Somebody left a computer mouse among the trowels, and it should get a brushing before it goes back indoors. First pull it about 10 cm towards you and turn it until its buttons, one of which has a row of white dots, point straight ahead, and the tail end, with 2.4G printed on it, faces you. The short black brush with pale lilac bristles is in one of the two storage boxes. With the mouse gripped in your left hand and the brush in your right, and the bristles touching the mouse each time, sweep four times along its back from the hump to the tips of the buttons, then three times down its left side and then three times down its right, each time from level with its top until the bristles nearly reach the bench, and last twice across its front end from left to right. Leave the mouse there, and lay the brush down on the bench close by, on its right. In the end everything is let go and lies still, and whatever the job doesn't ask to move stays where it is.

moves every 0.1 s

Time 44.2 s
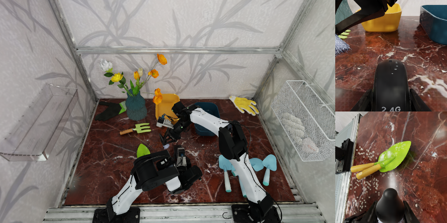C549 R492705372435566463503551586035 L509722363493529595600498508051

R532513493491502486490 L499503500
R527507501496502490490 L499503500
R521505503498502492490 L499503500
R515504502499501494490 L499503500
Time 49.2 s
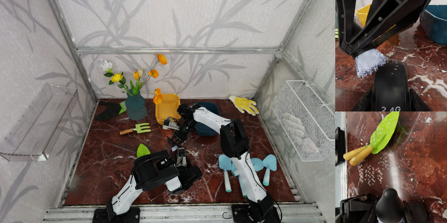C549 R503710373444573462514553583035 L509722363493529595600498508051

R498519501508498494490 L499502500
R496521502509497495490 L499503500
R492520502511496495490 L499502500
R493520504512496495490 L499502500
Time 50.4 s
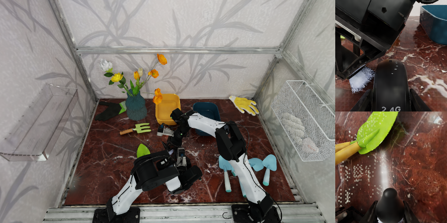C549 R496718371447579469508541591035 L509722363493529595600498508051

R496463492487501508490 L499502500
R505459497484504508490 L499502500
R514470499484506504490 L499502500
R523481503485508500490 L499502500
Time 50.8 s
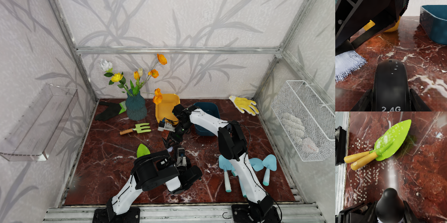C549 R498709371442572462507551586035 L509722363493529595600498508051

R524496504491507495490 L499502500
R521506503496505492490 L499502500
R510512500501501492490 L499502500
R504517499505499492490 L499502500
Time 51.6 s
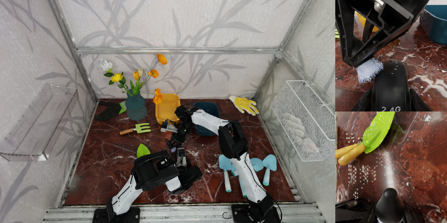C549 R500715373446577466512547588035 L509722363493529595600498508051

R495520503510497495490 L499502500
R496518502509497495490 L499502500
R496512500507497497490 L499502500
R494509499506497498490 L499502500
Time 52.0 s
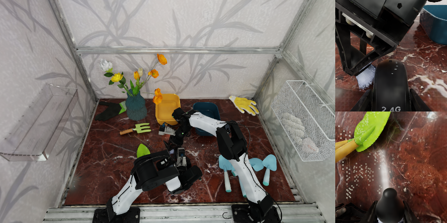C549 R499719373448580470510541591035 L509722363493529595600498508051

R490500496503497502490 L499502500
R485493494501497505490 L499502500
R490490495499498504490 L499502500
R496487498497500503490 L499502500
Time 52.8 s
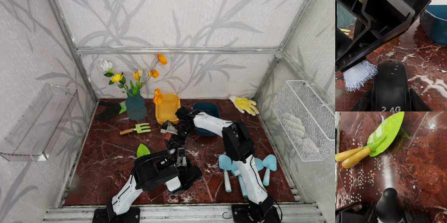C549 R502710370438573472514545588035 L509722363493529595600498508051

R526450518496534532490 L499502500
R522457524498537535490 L499502500
R518465523501537536490 L499502500
R518465522504538536490 L499502500
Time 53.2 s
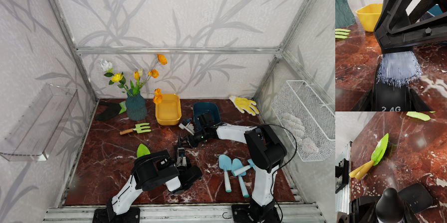C549 R514706370417555496534557574035 L509722363493529595600498508051

R526469520508539536490 L499502500
R537473517511543536490 L499502500
R537485516512536529490 L499502500
R534495515511530522490 L499502500
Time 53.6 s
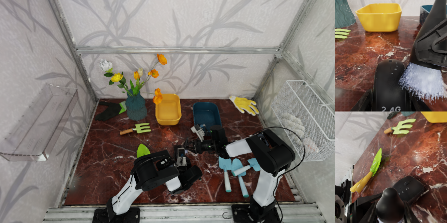C549 R522709368410539520542566562035 L509722363493529595600498508051

R515491516511521516490 L499502500
R495488517510513510490 L499502500
R487479520511508507490 L499502500
R489480516510505505490 L499502500
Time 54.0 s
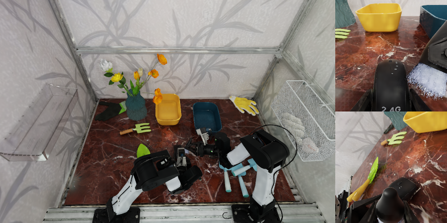C549 R524709369411531532545566560035 L509722363493529595600498508051

R495486514507505504490 L499502500
R498491513505504503490 L499502500
R498492511505504502490 L499502500
R498493510504503502490 L499502500
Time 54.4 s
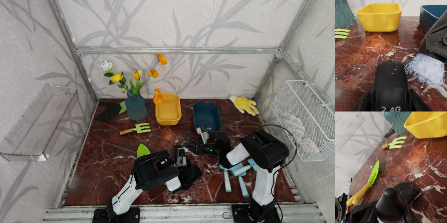C549 R523708371411529535545566561035 L509722363493529595600498508051

R498494509504503502490 L499502500
R498496505502501501490 L499502500
R498499502 L499502500
L499502500
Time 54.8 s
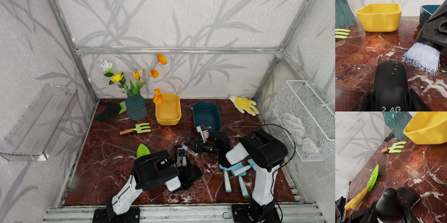C549 R523707373411527537545564561035 L509722363493529595600498508051

L499502500
L499502500
L499502500
L499502500
R494510500497503496490 L499502500
R489519501494505491490 L499502500
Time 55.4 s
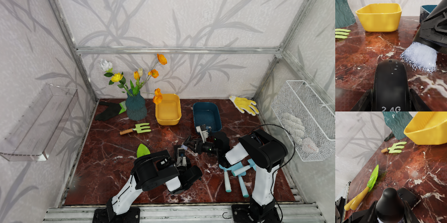C549 R521707373412528538546564561035 L509722363493529595600498508051

R490524501493506489490 L499502500
R498527502492508488490 L499502500
R508528506492510488490 L499502500
R513528508493511488490 L499502500
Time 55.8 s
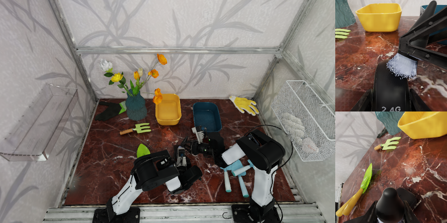C549 R519711374416536542555563555035 L509722363493529595600498508051

R515531506492511486490 L499502500
R516534503491511485490 L499502500
R513533498491508486490 L499502500
R511532493490506487490 L499502500
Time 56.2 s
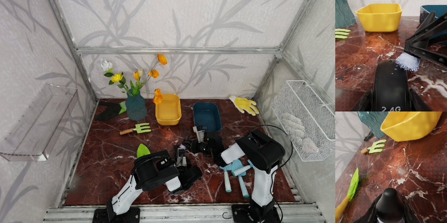C549 R521714378425543550566559547035 L509722363493529595600498508051

R508527490491502491490 L499502500
R506522487492499493490 L499502500
R509515484493495499490 L499502500
R513510482494492503490 L499502500
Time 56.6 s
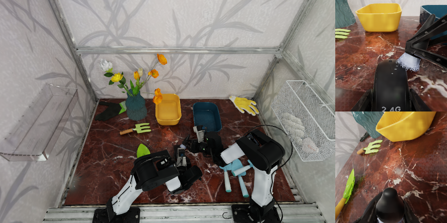C549 R522715378426544551567558546035 L509722363493529595600498508051

R514499478497488509490 L499502500
R512488476501485513490 L499502500
R503476480506483515490 L499502500
R497469483509483515490 L499502500
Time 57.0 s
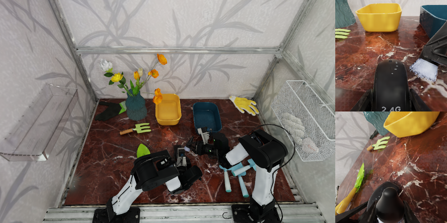C549 R526713374417536543556565552035 L509722363493529595600498508051

R486474487508486510490 L499502500
R479481490506490506490 L499502500
R481498495500496499490 L499502500
R483509499497501494490 L499502500
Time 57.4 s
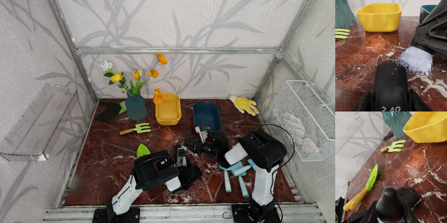C549 R520707373412529537547564561035 L509722363493529595600498508051

R493519502494506491490 L499502500
R501526503492509489490 L499502500
R509528505492510488490 L499502500
R512527508493511488490 L499502500
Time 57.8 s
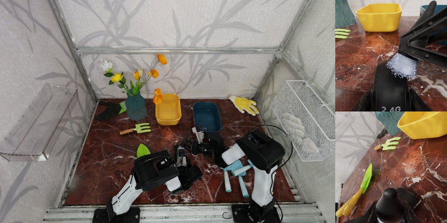C549 R519711374417536542555563555035 L509722363493529595600498508051

R515531506492511486490 L499502500
R516534503491511485490 L499502500
R513533498491508486490 L499502500
R511532493490505487490 L499502500
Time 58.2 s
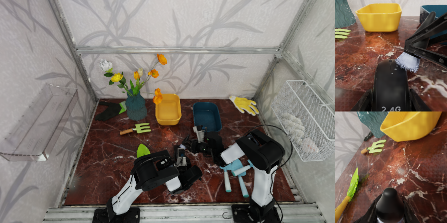C549 R521714378425543550566559547035 L509722363493529595600498508051

R508526489491501491490 L499502500
R506522486492499493490 L499502500
R509515483494495499490 L499502500
R513509481495493503490 L499502500
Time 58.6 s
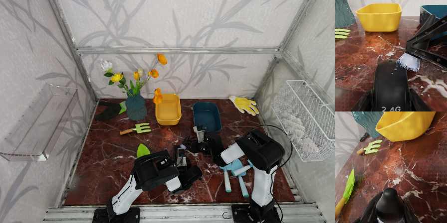C549 R522715378426544551567558546035 L509722363493529595600498508051

R514499478497488508490 L499502500
R512488476500484513490 L499502500
R504474481506483515490 L499502500
R497468483509483515490 L499502500
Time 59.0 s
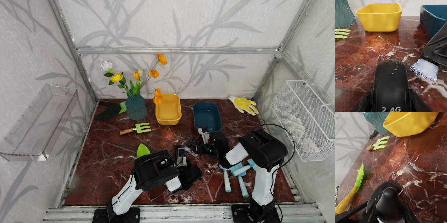C549 R526713374418537543556565552035 L509722363493529595600498508051

R485473486508486510490 L499502500
R478480490506489506490 L499502500
R480496495501496499490 L499502500
R483507500498501495490 L499502500
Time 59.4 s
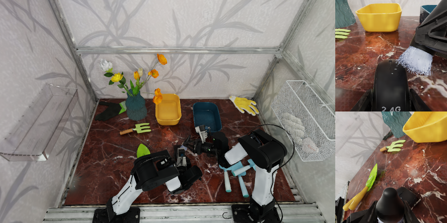C549 R520708373412529537547564561035 L509722363493529595600498508051

R493518501494506491490 L499502500
R502525503492509489490 L499502500
R508527506492510488490 L499502500
R511525508493511488490 L499502500
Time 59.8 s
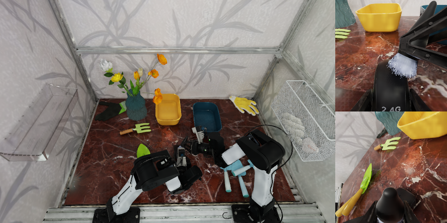C549 R519711374417536542555563555035 L509722363493529595600498508051

R515531505492511486490 L499502500
R517534502491511485490 L499502500
R514533497491508486490 L499502500
R511532493490505487490 L499502500
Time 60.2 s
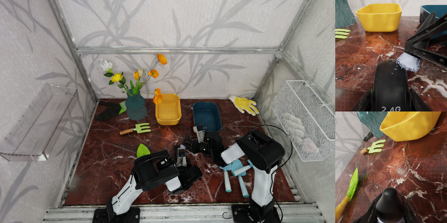C549 R522714378425543551566559547035 L509722363493529595600498508051

R507526489491501491490 L499502500
R505521486492499494490 L499502500
R509514483493495499490 L499502500
R513509481495492503490 L499502500
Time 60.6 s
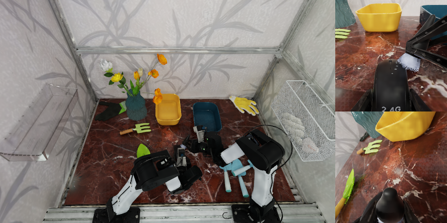C549 R522715378427544551567558546035 L509722363493529595600498508051

R514506481495492505490 L499502500
R512501483497492506490 L499502500
R501480496503490501490 L499502500
R493463505508487496490 L499502500
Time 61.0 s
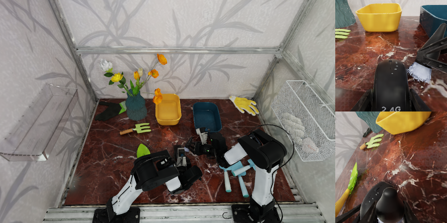C549 R526717375423544546563562546035 L509722363493529595600498508051

R481460515513481484490 L499502500
R472461521516475474490 L499502500
R467491517514472464490 L499502500
R466522506509472457490 L499502500
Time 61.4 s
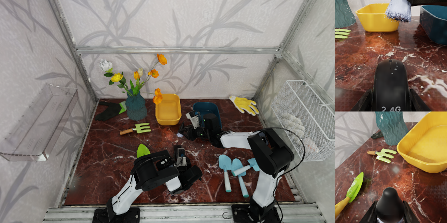C549 R513697389422548541560536572035 L509722363493529595600498508051

R463547500507476455490 L499502500
R464560501507480456490 L499502500
R477556499505486467490 L499502500
R489545500503492477490 L499502500
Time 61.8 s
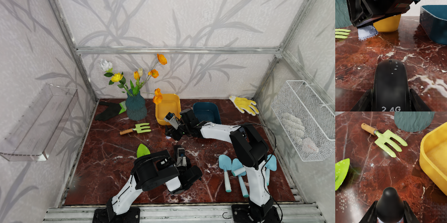C549 R497709391435569532550508586035 L509722363493529595600498508051

R504532492497495486490 L499502500
R509521489493496491490 L499502500
R508510489493497495490 L499502500
R506505492495497497490 L499502500
